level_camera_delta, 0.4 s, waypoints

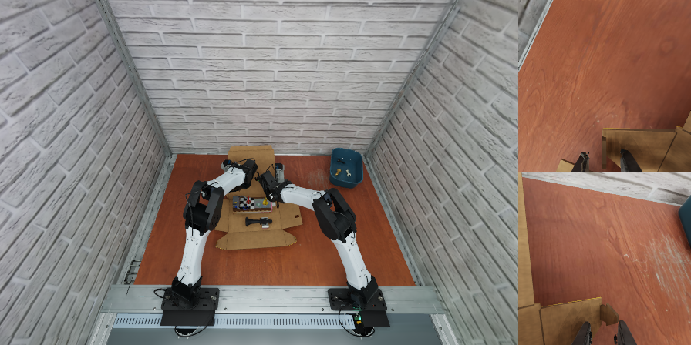R 137 834 614, 40 54 74, 91 -34 -24, 21. L -171 824 583, -65 67 35, 74 48 46, 22. Camera 901, 1 78 63, 100 -1 0

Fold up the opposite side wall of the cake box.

R500500500500500500501 L503494500501500499501
